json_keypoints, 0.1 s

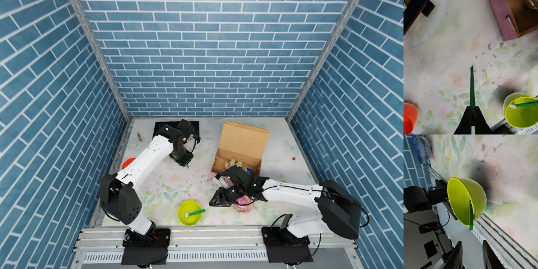R 114 15 106, -20 77 -60, 12 -59 -80, 25. L 279 146 198, 16 -12 -98, -68 -73 -3, 5. Camera -135 77 889, 64 -2 -77, -1 -100 1
{"right": {"points": [138.7, -77.7, 177.9, 111.7, 28.3, 123.6, 117.0, 1.8, 87.9]}, "left": {"points": [259.8, 160.2, 315.7, 270.9, 136.9, 197.8, 288.1, 155.3, 198.5]}}

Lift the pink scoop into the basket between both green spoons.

{"right": {"points": [139.5, -77.3, 175.6, 114.1, 29.0, 121.3, 120.1, 3.2, 86.0]}, "left": {"points": [253.0, 156.2, 318.5, 259.9, 134.5, 200.2, 274.2, 148.4, 200.2]}}
